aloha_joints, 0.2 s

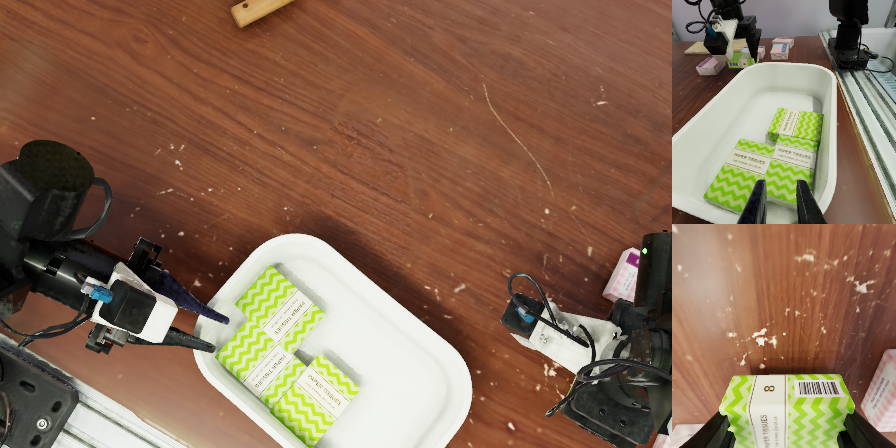R joints 18 101 63 -51 5 -72, 292 -222 37, 1 -8 -100, 100 0 1, 63. L joints -12 64 6 11 66 49, 147 118 78, 8 -95 -31, -100 -7 -6, 20. Camera 161 -7 774, 18 10 -98, 49 -87 0
[-0.205, 1.120, 0.104, 0.185, 1.153, 0.861, 0.21, 0.310, 1.770, 1.100, -0.889, 0.080, -1.256, 0.64]

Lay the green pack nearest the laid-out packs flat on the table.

[-0.202, 1.120, 0.093, 0.145, 1.098, 0.870, 0.21, 0.302, 1.800, 1.077, -0.839, 0.085, -1.265, 0.57]
